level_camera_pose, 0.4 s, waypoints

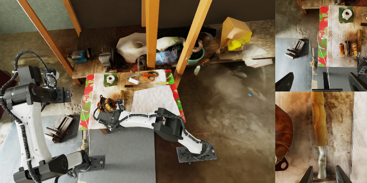R -120 876 329, 2 84 54, 100 -1 -2, 37. L -374 602 328, -3 88 47, 100 0 7, 94. Camera 904, -2 87 50, 100 3 0
R470719332502584554600499498037 L407651332497588547600500507094

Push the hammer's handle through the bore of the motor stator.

R469722334501585553600499499036
